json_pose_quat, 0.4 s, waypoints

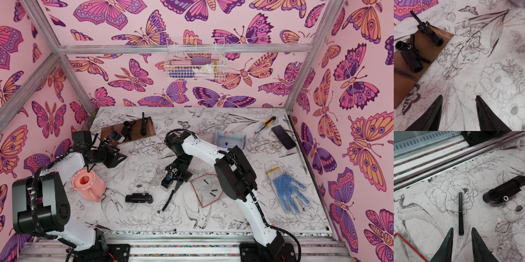R 229 55 69, -53 37 -76, 50 86 8, 26. L 385 294 94, 54 -46 -70, -67 -75 -3, 51. Camera -116 -51 884, 62 0 -78, 0 -100 -1
{"right": {"position": [0.229, 0.055, 0.069], "rotation": [0.320, -0.232, -0.910, -0.123], "gripper": 0.026}, "left": {"position": [0.385, 0.294, 0.094], "rotation": [0.126, 0.860, -0.333, 0.364], "gripper": 0.051}}

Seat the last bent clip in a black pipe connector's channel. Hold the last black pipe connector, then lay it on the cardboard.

{"right": {"rotation": [0.319, -0.232, -0.910, -0.124]}, "left": {"position": [0.304, 0.264, 0.094], "rotation": [0.152, 0.784, -0.516, 0.309], "gripper": 0.052}}
